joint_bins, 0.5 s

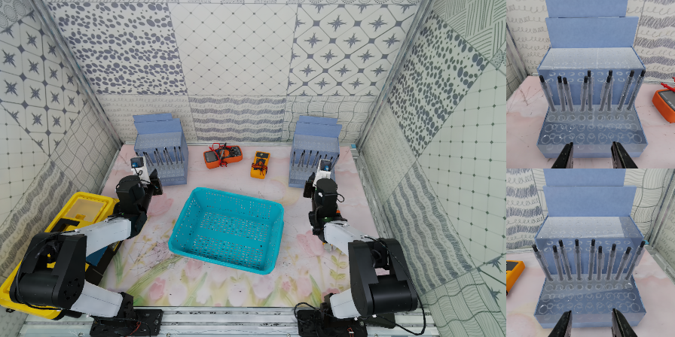R joints 6 84 35 34 14 3, 432 -303 171, 95 -15 -27, -15 -99 1, 32. L joints -6 86 37 36 -12 -2, 441 301 171, 96 11 -26, 12 -99 -1, 32. Camera -115 -67 888, 63 0 -78, 0 -100 1

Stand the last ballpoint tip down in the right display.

done
